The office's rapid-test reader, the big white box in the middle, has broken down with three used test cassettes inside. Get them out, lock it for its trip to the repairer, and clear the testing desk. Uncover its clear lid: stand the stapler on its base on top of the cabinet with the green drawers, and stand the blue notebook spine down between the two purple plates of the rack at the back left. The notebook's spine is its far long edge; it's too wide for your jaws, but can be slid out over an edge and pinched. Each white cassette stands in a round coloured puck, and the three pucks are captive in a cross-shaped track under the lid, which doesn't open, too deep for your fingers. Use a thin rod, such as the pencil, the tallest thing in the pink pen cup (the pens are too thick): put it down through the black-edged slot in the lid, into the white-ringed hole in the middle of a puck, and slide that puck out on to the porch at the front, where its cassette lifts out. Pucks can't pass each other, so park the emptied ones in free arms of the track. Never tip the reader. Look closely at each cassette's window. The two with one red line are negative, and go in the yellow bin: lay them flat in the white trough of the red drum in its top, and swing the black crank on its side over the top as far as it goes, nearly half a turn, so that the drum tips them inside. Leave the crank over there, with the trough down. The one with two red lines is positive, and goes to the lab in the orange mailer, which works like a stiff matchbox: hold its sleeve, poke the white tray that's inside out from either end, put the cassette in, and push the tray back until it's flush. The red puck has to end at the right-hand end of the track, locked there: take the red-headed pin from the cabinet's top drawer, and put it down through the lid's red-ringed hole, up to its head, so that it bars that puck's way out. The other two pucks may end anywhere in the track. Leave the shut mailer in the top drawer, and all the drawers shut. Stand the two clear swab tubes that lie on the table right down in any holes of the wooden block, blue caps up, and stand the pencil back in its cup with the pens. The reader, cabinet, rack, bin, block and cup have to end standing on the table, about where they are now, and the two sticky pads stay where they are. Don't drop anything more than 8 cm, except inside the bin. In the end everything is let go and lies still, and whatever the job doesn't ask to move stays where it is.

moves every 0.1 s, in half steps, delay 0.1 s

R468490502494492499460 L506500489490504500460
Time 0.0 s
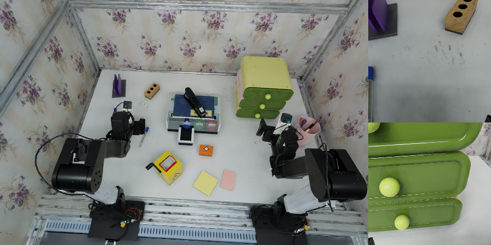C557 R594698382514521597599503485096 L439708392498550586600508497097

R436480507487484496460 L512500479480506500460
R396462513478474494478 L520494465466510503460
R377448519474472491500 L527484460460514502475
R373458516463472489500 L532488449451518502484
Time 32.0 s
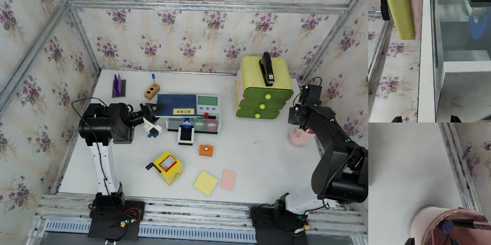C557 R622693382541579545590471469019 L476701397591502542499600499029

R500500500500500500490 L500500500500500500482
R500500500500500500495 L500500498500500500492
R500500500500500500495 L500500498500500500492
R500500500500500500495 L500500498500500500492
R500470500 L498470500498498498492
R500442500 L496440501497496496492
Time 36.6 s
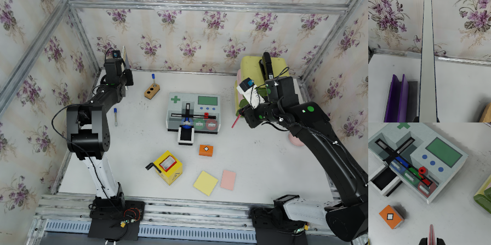C557 R547660366458572556579498561006 L428682437491546588599499510009

L497472507510500500492
L501482504506500501492
L500488502
L502490500
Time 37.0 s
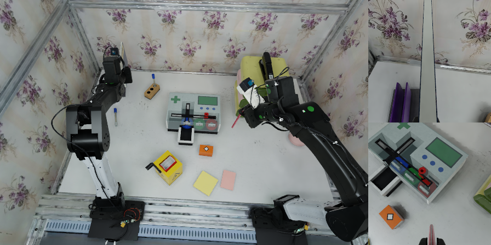C557 R547660366458572556579498561006 L427679439490543590599499511009

L502492500
L502492500
L502492500
L502492500
L502494500
L502496498
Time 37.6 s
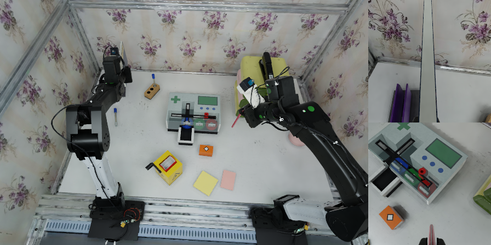C557 R547660366458572556579498561006 L427679439490542590599499511009

L502496498
L502496498
L502496498
L502496498
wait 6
L500506500
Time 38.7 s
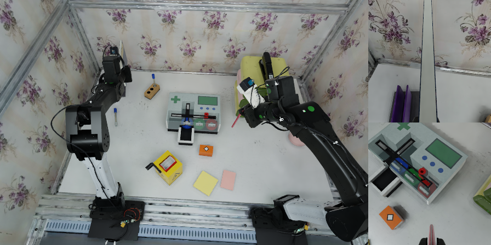C557 R547660366458572556579498561006 L427678439490542590599499511009

L500506500
R474502511 L485512497
R446504525 L471518496
R429506535 L460522494
R425508544499504504495 L449528492
R426504550501508506495 L451534491
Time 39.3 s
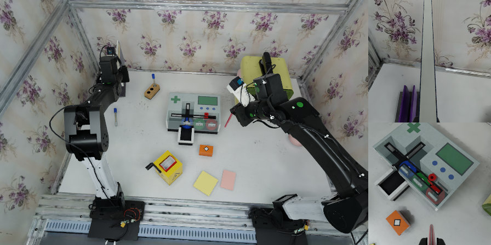C557 R538661368457573553576498564006 L422678438488541590599499514009

R429496551503510505495 L460536492498506500492
R425496552503510505495 L473536495498508500492
R425498552503510505495 L481538498498508500492
R427500552503508505495 L487540498498508500492
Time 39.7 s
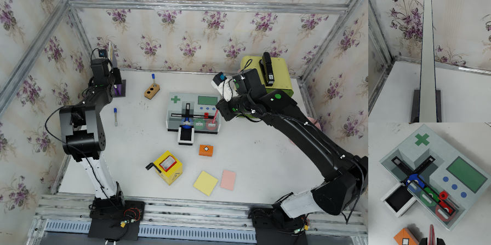C557 R526661373457573552577499564006 L414679437487541590599499515009

R426502550503508505495 L492544500498508500492
R426502550503508505495 L492548500496506499492
R432502546501508506495 L494548499496506499492
R450502537501508504495 L496548501494506499492
